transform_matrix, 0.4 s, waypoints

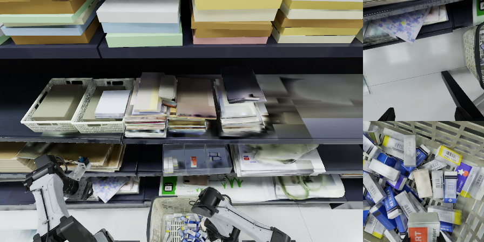R 138 -124 -311, 28 23 -93, 38 -92 -12, 24. L 192 430 125, 21 -5 -98, -18 -98 1, 63. Camera -83 35 882, 65 0 -76, 0 -100 0
right matrix: 0.883 0.378 0.278 0.138 0.319 -0.919 0.233 -0.124 0.343 -0.117 -0.932 -0.311; gripper: 0.024
left matrix: 0.961 -0.183 0.206 0.192 -0.177 -0.983 -0.050 0.430 0.211 0.011 -0.977 0.125; gripper: 0.063

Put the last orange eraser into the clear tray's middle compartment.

right matrix: 0.873 0.302 0.384 0.178 0.243 -0.950 0.194 -0.088 0.424 -0.076 -0.903 -0.170; gripper: 0.014
left matrix: 0.961 -0.183 0.206 0.192 -0.176 -0.983 -0.048 0.430 0.211 0.010 -0.977 0.125; gripper: 0.061
